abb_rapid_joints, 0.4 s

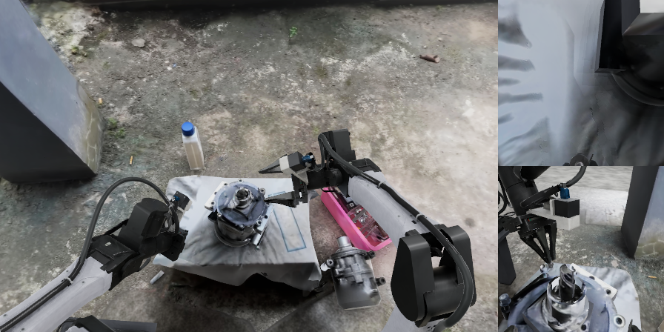R joints 16 111 80 -29 -76 -62, 353 -42 427, -15 97 -20, 99 16 5, 67. L joints -26 70 35 -22 6 -3, 261 163 312, 45 -33 -83, -45 -89 11, 9. Camera 37 -3 1085, 49 1 -87, 6 -100 2
T_ROB_R: MoveAbsJ [15.5,111.4,79.7,-28.7,-76.2,-62.1], vmax, fine, tool0;
T_ROB_R: g_MoveTo 67.4;
T_ROB_L: MoveAbsJ [-26.3,70.1,35.0,-21.5,6.0,-2.9], vmax, fine, tool0;
T_ROB_L: g_MoveTo 9.2;

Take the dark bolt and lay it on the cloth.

T_ROB_R: MoveAbsJ [15.9,113.6,78.6,-28.7,-77.6,-61.6], vmax, fine, tool0;
T_ROB_R: g_MoveTo 67.7;
T_ROB_L: MoveAbsJ [-28.5,78.1,36.1,-20.1,-3.6,-7.4], vmax, fine, tool0;
T_ROB_L: g_MoveTo 4.9;
